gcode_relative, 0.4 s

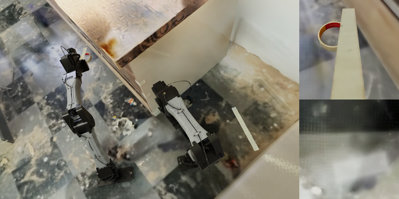R 181 -151 178, -1 0 -100, -90 -44 1, 91. L 650 312 190, 81 9 -58, 10 -99 0, 24. Camera -169 -163 1107, 46 10 -88, -16 -97 -20

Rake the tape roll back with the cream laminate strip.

T1 G91 G1 X0.0 Y0.0 Z0.0 A0.0 B0.0 C0.0 S92.2
T2 G91 G1 X6.0 Y3.6 Z-17.2 A0.2 B-1.2 C0.9 S0.0
